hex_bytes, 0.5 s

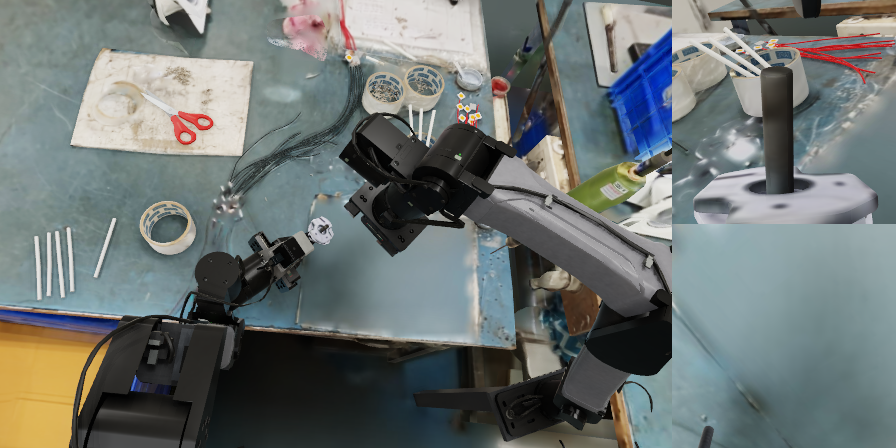R 130 583 250, -12 98 16, 72 20 -67, 54. L 41 647 249, 78 8 62, 59 25 -77, 7. Camera 744, 12 91 39, 99 -13 0

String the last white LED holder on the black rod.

7FF8137F47F37FF80B69C7E657C5977C03FC9BAFFF
